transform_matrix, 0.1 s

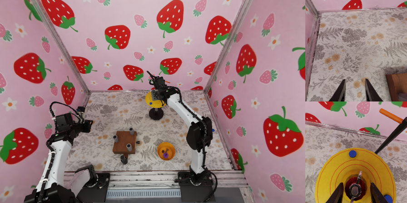R 477 -92 251, 69 14 -71, 20 -98 1, 44. L 289 346 204, 74 -7 -66, -10 -100 0, 31. Camera -126 -56 898, 64 0 -77, -1 -100 -1
right matrix: 0.695 0.197 0.692 0.477 0.143 -0.980 0.136 -0.092 0.705 0.005 -0.709 0.251; gripper: 0.044
left matrix: 0.662 -0.096 0.744 0.289 -0.061 -0.995 -0.074 0.346 0.747 0.003 -0.665 0.204; gripper: 0.031

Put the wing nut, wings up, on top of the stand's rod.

right matrix: 0.696 0.195 0.691 0.479 0.137 -0.981 0.138 -0.091 0.705 -0.002 -0.709 0.251
left matrix: 0.662 -0.096 0.744 0.289 -0.061 -0.995 -0.074 0.346 0.747 0.004 -0.665 0.204; gripper: 0.032
